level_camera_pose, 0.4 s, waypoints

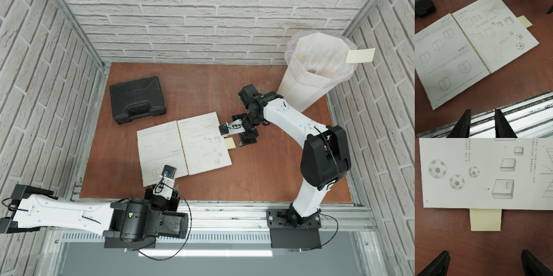R 139 770 329, -29 95 -9, -28 1 96, 78. L -108 672 102, 20 77 61, 95 1 -32, 29. Camera 844, 1 92 38, 100 -2 0
R535693332471595491472501596078 L473668275520577561595501468029

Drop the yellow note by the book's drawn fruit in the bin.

R530709331471595491473501596070 L473668276520577561595501468029
